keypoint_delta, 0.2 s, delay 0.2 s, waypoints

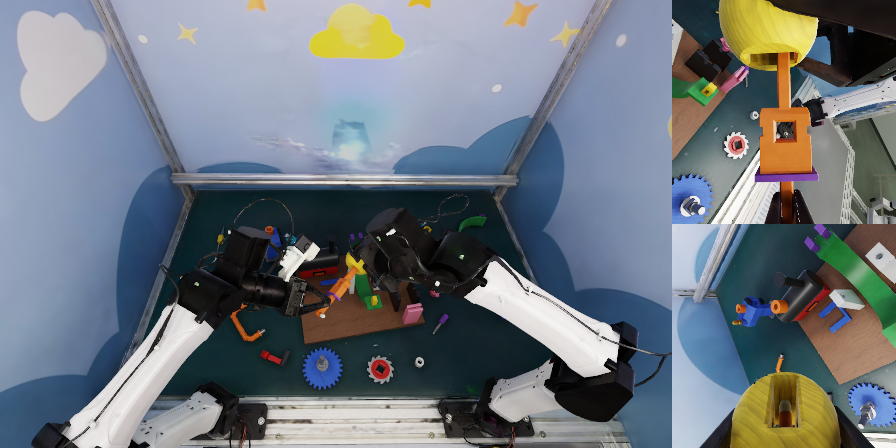R 64 570 378, -43 73 54, 64 66 -39, 56. L -15 588 291, 88 48 6, 43 -72 -55, 8. Camera 879, 1 77 64, 100 -2 0

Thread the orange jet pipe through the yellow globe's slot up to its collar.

R500500500508509494492492504 L505494504496509503502498494
